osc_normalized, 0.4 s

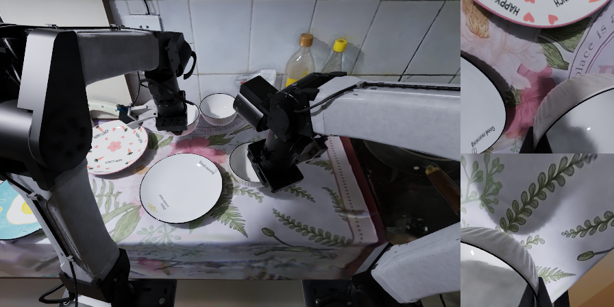R 212 -58 89, 15 8 -99, -89 -42 -17, 5. L 367 153 87, 17 1 -99, 98 10 17, 5. Camera -88 14 544, 64 1 -77, 0 -100 -1

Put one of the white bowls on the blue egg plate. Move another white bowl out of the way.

[0.164, -0.064, 0.056, 0.003, -0.003, -0.002, 1.00, -0.190, 0.292, 0.092, 0.004, -0.002, 0.000, 1.00]
